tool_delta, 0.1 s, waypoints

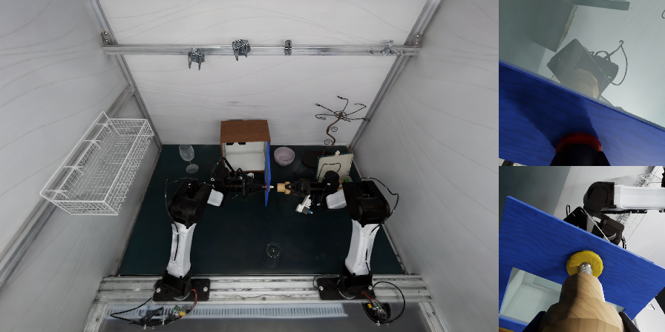R 175 752 503, -100 0 4, -2 -90 -43, 54. L 64 749 506, 100 -1 -3, 1 -91 42, 24. Camera 883, 1 77 64, 100 -1 0

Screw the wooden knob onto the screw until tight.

R495504504500501499459 L500500500501500499476
